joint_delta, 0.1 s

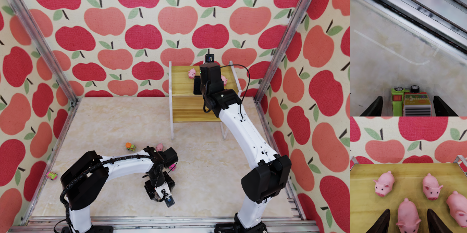R joints 21 101 108 -33 20 11, 504 -173 368, 91 -3 -42, -3 -100 -1, 52. L joints -53 110 70 -53 20 97, 151 9 28, -30 -17 -94, -49 87 0, 69. Camera -110 -40 890, 63 -1 -78, -2 -100 0

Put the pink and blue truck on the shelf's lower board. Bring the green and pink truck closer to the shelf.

R500508485500501499501 L501511504503499499501
